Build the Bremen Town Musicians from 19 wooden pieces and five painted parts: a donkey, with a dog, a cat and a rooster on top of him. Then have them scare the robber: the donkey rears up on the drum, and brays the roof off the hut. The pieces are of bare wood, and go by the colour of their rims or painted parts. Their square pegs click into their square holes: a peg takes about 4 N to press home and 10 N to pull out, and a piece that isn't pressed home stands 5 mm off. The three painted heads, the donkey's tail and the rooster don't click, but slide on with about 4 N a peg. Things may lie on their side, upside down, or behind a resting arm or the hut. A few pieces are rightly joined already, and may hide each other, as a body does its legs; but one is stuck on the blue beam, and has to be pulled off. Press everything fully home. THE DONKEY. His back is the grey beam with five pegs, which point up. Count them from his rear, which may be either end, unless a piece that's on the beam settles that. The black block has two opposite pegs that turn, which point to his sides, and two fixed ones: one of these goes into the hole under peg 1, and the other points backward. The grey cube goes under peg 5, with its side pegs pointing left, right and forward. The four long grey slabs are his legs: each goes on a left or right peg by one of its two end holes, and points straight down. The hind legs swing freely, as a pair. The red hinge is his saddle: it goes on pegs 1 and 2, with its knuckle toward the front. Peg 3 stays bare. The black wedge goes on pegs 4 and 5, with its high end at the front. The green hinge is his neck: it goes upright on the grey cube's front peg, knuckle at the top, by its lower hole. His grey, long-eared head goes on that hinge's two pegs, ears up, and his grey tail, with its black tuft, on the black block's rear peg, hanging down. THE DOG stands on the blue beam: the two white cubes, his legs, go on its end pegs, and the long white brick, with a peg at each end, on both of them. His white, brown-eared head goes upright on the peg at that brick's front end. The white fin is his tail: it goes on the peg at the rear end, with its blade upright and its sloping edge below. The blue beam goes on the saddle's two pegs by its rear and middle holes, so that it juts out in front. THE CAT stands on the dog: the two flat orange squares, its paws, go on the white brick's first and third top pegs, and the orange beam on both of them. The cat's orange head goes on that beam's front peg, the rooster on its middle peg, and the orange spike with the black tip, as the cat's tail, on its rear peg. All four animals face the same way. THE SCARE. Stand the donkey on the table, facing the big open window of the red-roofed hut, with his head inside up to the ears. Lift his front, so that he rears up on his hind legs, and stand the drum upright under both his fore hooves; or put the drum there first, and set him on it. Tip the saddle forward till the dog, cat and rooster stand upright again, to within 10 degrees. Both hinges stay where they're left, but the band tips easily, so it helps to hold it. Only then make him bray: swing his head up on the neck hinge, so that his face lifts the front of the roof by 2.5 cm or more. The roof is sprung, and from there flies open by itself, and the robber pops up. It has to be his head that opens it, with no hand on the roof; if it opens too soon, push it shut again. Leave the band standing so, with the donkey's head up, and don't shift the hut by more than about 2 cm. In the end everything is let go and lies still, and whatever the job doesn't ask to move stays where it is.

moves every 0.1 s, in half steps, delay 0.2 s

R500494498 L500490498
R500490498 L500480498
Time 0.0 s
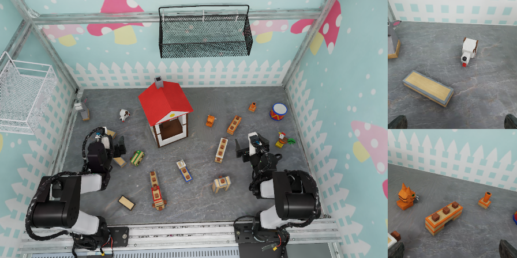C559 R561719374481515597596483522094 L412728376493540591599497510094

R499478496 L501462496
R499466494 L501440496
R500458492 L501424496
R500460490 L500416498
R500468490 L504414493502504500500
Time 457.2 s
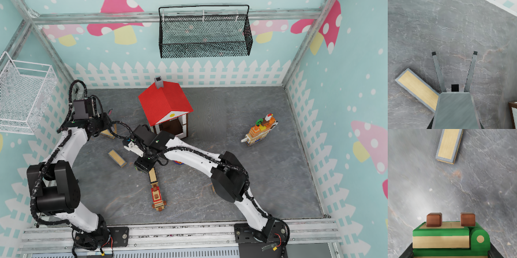C559 R452724344458590505542515590063 L409717389506579561590469530027

R543432464486504509490 L565482436486496470490
R554434461482504508490 L574480426485496468490
R541436470486504509490 L563484436488498473490
R542432466485504511490 L562484432486498472490
R547434461483504511490 L561484429482498469490
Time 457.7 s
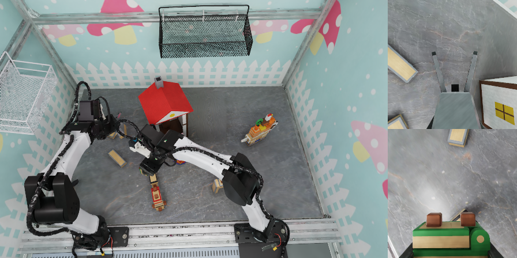C559 R459718339456590498543523587063 L421711381518580558584457533028

R559434454479504510490 L569484419479498467490
R545438463486502509490 L556486430483498474490
R547438463485504511490 L555486426481498473490
R550440458481504512490 L556488422478498471490
R562442452477504511490 L564486414474498468490
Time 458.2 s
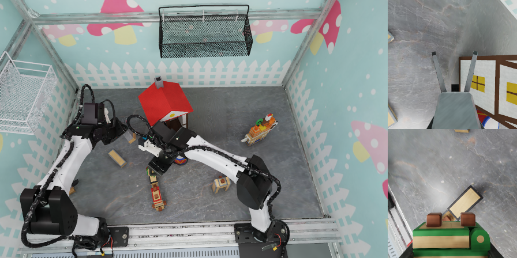C559 R467712335453588492544532584063 L432706373529580553577448537028

R564434453476506515490 L567482408473498465490
R563432448476506517490 L568480404471498465490
R559436445476506517490 L561484407471498465490
R558436443474504517490 L561484407469498465490
R560438441473504519490 L560484405467500464490
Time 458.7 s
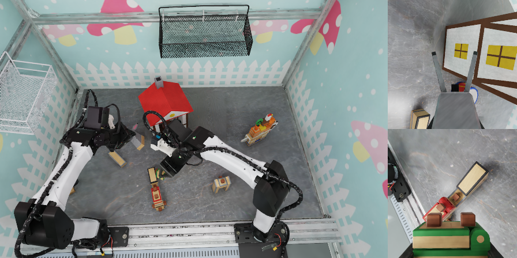C559 R478706329447583484546544577063 L443701362541579545567440544027

R556442443474504517490 L557486410466500468490
R556440439473504519490 L557484408464502468490
R554436438473504521490 L557480406463504465490
R550444441475504521490 L551478415466504468490
R548442441474504523490 L554472413466506468490
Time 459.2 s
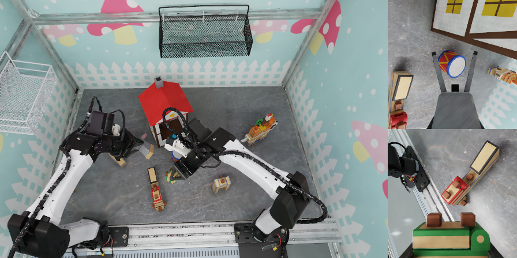C559 R489697322438574476545559567063 L455696348556576532555437555028

R545440436474504525490 L558468412465508466490
R537444443477502522490 L550470421468508468490
R532444446479500522490 L549464425470510469490
R525448452481500520490 L548464431471510471490
R522456454482500518490 L547464435473512472490
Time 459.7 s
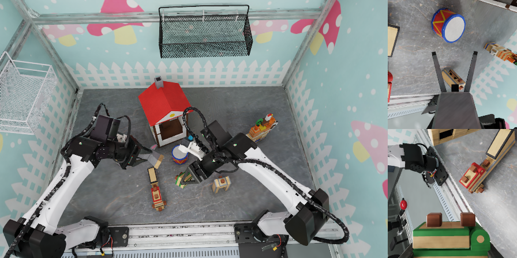C559 R497690316429565472540570559063 L464692338568571519547438563028

R519460459484498515490 L537468445477510476490
R509466467487498512490 L531468452480510479490
R501472476490498510490 L528470457484510480490
R498476481490498508490 L527474459483510482490
R496478483492498507490 L523478462485510482490
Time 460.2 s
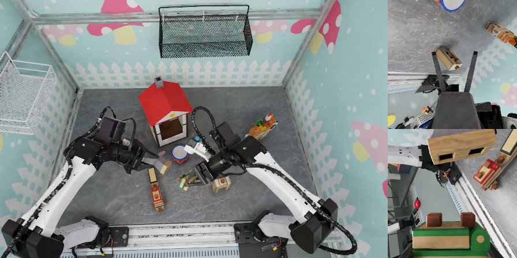C559 R499686313424557469536576554063 L471688331576564508543440567028

R495478485494498507490 L519478467487510485490
R490478490496498507490 L514482474490508488490
R487480493496498507490 L511484478492506490490
R485480495496496507490 L507490479493506492490
R485480493496496507490 L506492481493504492490
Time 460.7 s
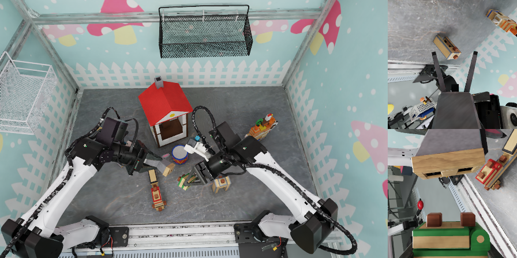C559 R499685313423556469536578551063 L474686328579561503542441569027

R488478489498494508490 L506492481493504492490
R491472486500494508490 L506492481493504492490
R493472484500494508490 L506492481493506492490
R493472484500494508490 L506492481495506493490
R495474485500494508490 L506492481495506493490
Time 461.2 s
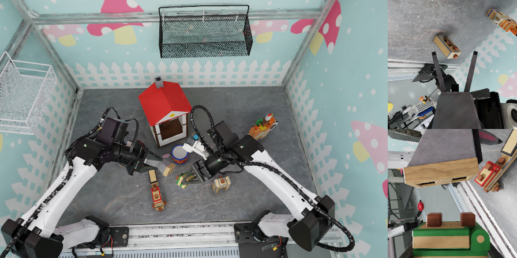C559 R497686314423556469537578550063 L474686328580561503542441569027

R495474485500494508490 L506492481495506493490
R495474485500494508490 L506492481495506493490
R495474485500494508490 L504492482495506493490
R495474485500494508490 L503494484495504493490
R495478485499496506490 L501496486497502495490
R499484487 L501498488
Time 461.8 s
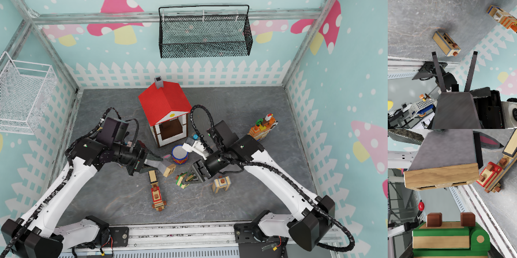C559 R497685314423555468535579551063 L475685327581559501542441569028

R502492492 L500498490
R503492495 L500498490
R503494495 L498498489
R503494495 L498498489
R503494495 L498498489
R503494495 L498498489
R503494495 L498498489
R503494495 L500500492
R503494497 L499504494
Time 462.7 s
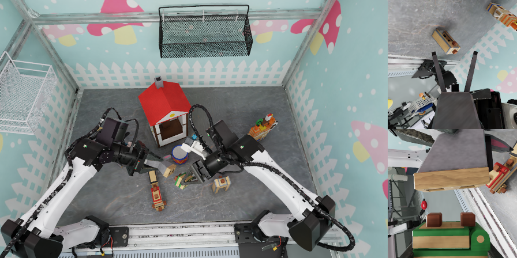C559 R496683313422554467533579551063 L475685327581558501541441569028

R503496497 L498508498
L498510498
L498510498
L498510498
L498508498
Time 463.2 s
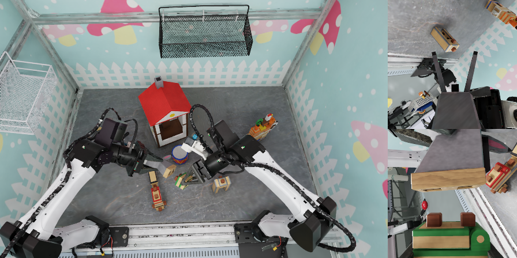C559 R496683312422553467533580551063 L475684326582557501541440569028

L498508498
L498508498
R494500501503496503490 L500504500
R489500504505490505490 L500500500500500500490
R484500507507488508490
R479504512507488508490
R483510511505490505490
R483512513504494501490
R482510517504498499490
R482510517
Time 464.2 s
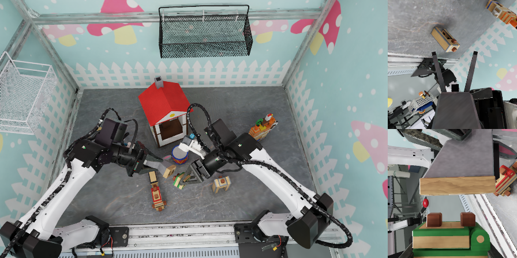C559 R495682313422552464529580553063 L475684326582557501541440569028

R486512515
R489514514
R491510512
R491510512
R491510512
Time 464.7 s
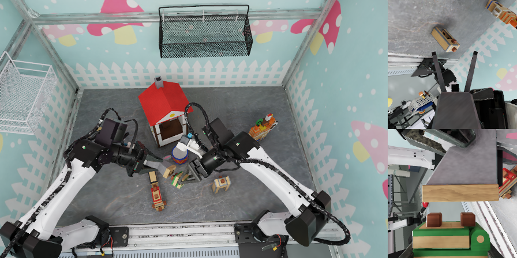C559 R493682313422552464527579554063 L475684326582557501541440569028

R491510512
R493512513
R493512513
R493512513
R493512513
R493512513
R493512513
R493514513
R494512511
R496510509
R498508508
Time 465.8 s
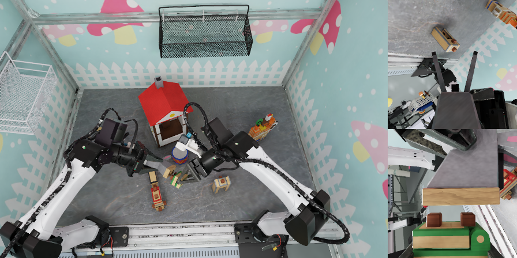C559 R492682313422551464527580554063 L475684326582557501541440569028

R498508508
R498508508
R498508508
R498508508
R498508508
R499508506
R499504504
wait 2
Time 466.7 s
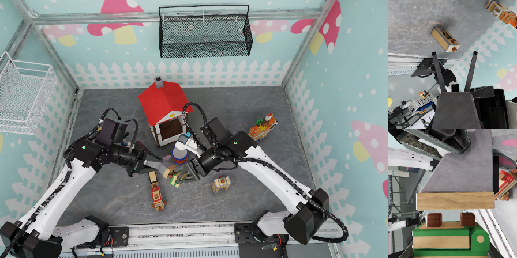C559 R492683314423552464528579555063 L475684326582557501541440569028

hold
R500500500498502500490 L499500494498502500490
R500500500496502499490 L499502487496504499490
R500498498494502499490 L498502483496506499490
L497504485496506501490
L496504489
